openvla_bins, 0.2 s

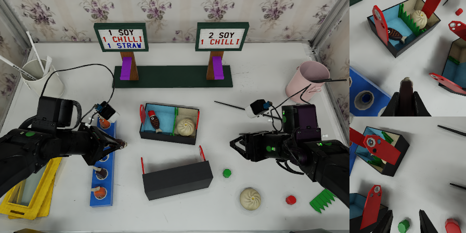R 180 74 677, -57 1 82, 82 -9 57, 34. L -168 75 665, 62 11 78, 63 52 -57, 18. Camera 717, 0 -49 -87

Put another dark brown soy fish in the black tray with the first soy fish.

145 129 134 113 158 92 110 128 128 128 128 128 128 37
